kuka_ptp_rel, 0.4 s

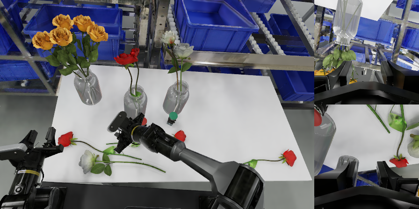R joints 56 100 -66 3 23 -11, 250 77 142, 35 50 -79, -89 45 -10, 34. L joints 4 11 -9 7 17 -19, 189 325 210, 96 13 -24, -18 96 -22, 48. Camera -2 15 845, 48 -9 -88, 5 -99 13

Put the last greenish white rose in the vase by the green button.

R: PTP_REL {A1 5.62, A2 7.36, A3 -8.97, A4 2.55, A5 16.60, A6 -11.27}
R: GRIP(34.1)
L: GRIP(48.3)
